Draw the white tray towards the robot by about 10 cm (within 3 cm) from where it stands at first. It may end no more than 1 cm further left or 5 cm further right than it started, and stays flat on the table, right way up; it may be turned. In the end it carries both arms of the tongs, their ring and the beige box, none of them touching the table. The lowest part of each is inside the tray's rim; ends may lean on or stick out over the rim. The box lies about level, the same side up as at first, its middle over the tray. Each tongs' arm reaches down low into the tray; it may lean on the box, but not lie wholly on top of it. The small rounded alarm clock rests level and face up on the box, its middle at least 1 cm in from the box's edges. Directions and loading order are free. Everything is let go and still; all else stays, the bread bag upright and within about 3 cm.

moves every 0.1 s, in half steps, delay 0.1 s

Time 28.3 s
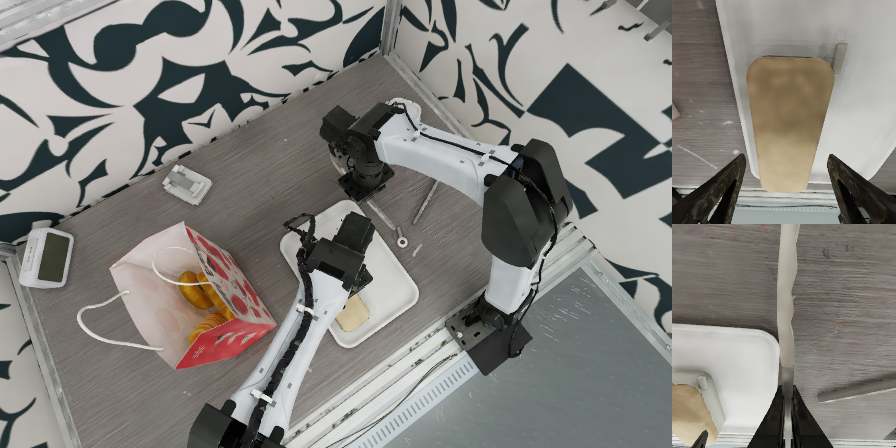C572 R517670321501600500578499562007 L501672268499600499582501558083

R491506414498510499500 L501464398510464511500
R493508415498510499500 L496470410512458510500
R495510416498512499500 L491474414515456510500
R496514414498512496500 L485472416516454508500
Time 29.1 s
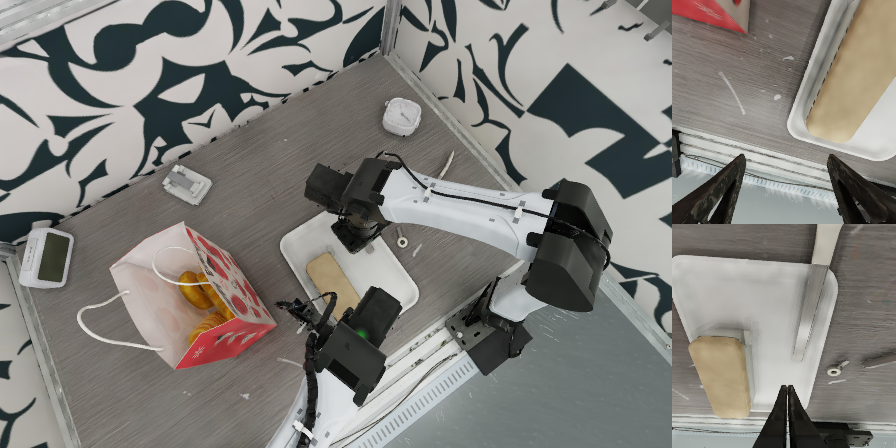C572 R513665298499600501579501561002 L502665244492600504564502577083

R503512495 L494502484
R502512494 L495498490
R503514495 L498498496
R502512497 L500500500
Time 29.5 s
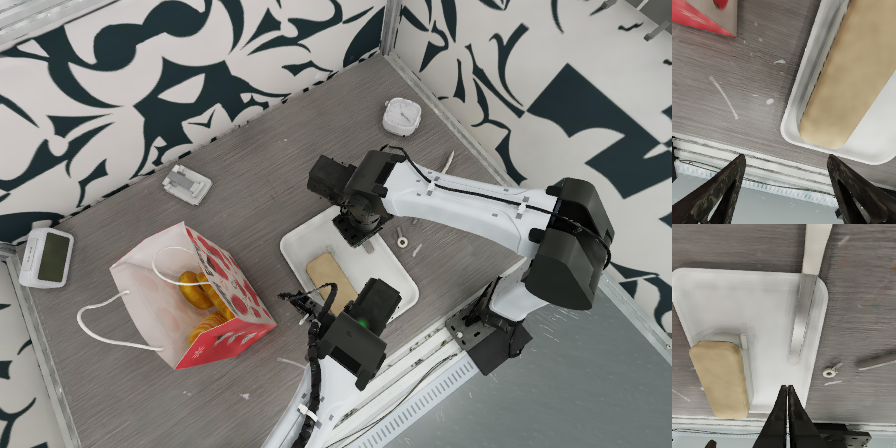C572 R513665299498600501580501560002 L502666245492600503565503576083

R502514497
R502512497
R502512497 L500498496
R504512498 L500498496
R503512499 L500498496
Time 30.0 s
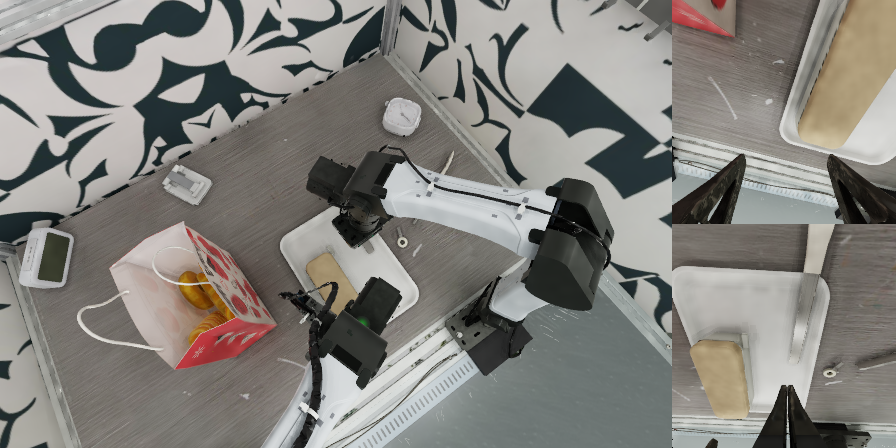C572 R513665299499600501580501561002 L503666245492600503565503576083

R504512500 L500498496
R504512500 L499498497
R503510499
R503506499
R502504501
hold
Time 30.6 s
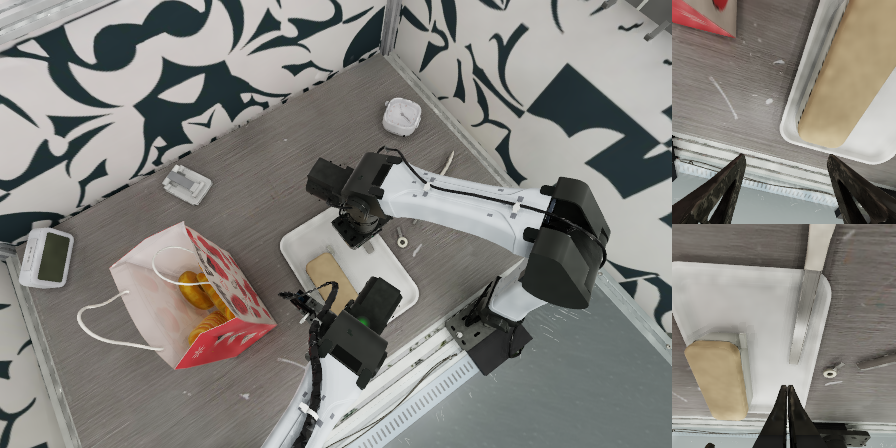C572 R514666298500600500579500561002 L502666245492600503565503576083

hold
R500500500
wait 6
R496504509502502501528 L498500489501494498500
R491508521502504501528 L498498477501490498500
R486518541503510502515 L493494455501478498500
